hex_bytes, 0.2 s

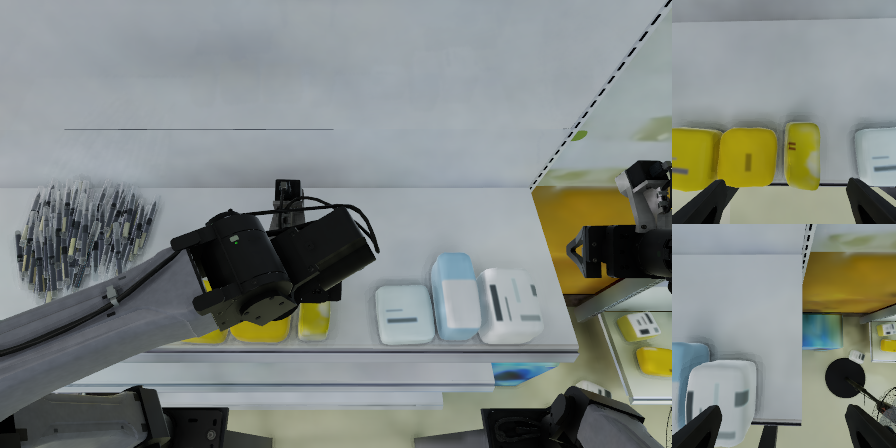R 391 524 252, -2 88 48, 100 2 1, 91. L -60 520 222, -1 87 49, 100 1 0, 87. Camera 715, 0 87 49, 100 0 0

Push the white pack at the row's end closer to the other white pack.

8038018038008008000028008008008008008000AB
